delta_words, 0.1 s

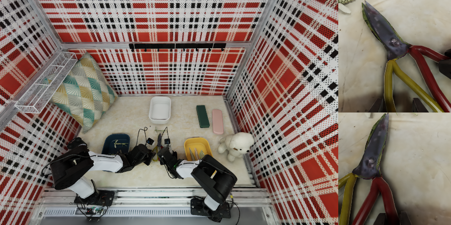R -25 878 351, -21 69 69, 98 10 20, 13. L -110 875 348, 47 70 54, 81 -10 -58, 28. Camera 892, 0 79 61, 100 0 0

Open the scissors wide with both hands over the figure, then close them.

R right 0 tipaway 0 close 13 L right 4 up 13 away 3 tipaway 1 tipright 2 close 1
